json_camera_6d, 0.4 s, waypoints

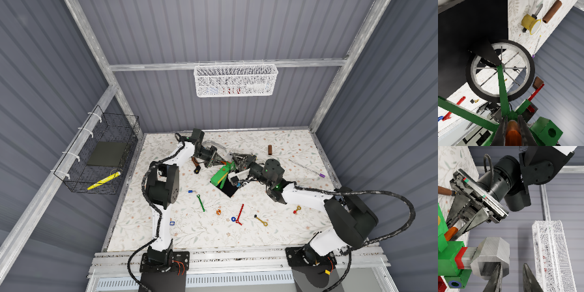R 71 48 815, -76 -49 42, -1 -64 -77, 23. L 25 81 919, 86 36 35, 44 -87 -20, 12. Camera 898, -1 -64 -77
{"right": {"position": [0.071, 0.048, 0.815], "rotation": [-0.651, 0.589, -0.478, -0.014, -0.639, -0.769], "gripper": 0.023}, "left": {"position": [0.025, 0.081, 0.919], "rotation": [-0.237, -0.333, 0.913, 0.444, -0.873, -0.203], "gripper": 0.012}}

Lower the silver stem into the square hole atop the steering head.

{"right": {"position": [0.071, 0.048, 0.815], "rotation": [-0.651, 0.590, -0.477, -0.013, -0.637, -0.771], "gripper": 0.021}, "left": {"position": [0.029, 0.083, 0.918], "rotation": [-0.222, -0.327, 0.919, 0.444, -0.873, -0.203], "gripper": 0.000}}
